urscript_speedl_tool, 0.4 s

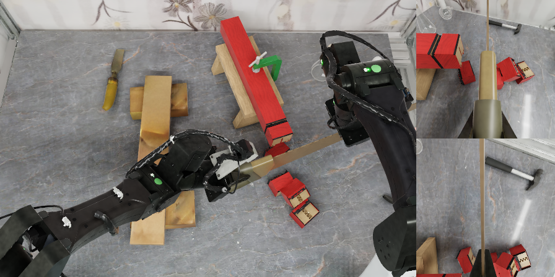R 300 770 351, 32 94 9, 30 -1 -95, 2. L 67 823 276, 80 56 23, 30 -4 -95, 24. Camera 958, -1 92 40, 100 1 0

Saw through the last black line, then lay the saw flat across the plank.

speedl(in_tool([-0.003, -0.002, -0.032, 0.13, -0.02, -0.02]), a=5) # right
rq_move(108) # right
speedl(in_tool([0.038, -0.003, -0.012, 0.01, 0.11, 0.04]), a=5) # left
rq_move(255) # left
